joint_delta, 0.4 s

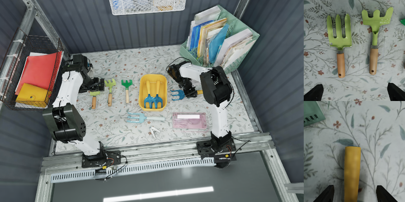R joints 23 121 84 -70 30 115, 329 -253 32, -4 -56 -83, -100 -3 7, 57. L joints 3 95 81 -63 0 3, 347 319 140, 23 0 -97, -1 -100 0, 90. Camera -163 38 922, 46 -3 -89, -10 -99 -2

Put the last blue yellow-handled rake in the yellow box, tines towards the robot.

R506501473555489512501 L500500500500500500499
